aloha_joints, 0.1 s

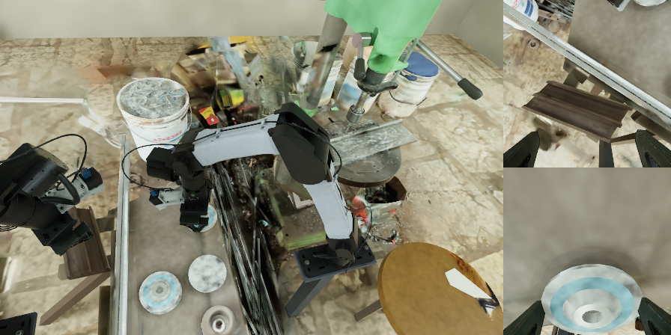R joints 59 123 90 -62 -1 -15, 195 -73 25, -5 -7 -100, 96 -28 -3, 87. L joints -56 66 51 -51 -6 5, 161 190 148, 31 -29 -90, -85 -52 -13, 92. Camera -229 -3 739, 59 -27 -76, -28 -95 13
[-0.982, 1.145, 0.897, -0.893, -0.099, 0.093, 0.99, 1.029, 2.145, 1.565, -1.077, -0.009, -0.262, 0.94]

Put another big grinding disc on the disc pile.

[-0.770, 1.054, 0.797, -0.813, -0.040, 0.215, 1.00, 1.215, 2.077, 1.645, -1.118, 0.001, -0.270, 0.83]
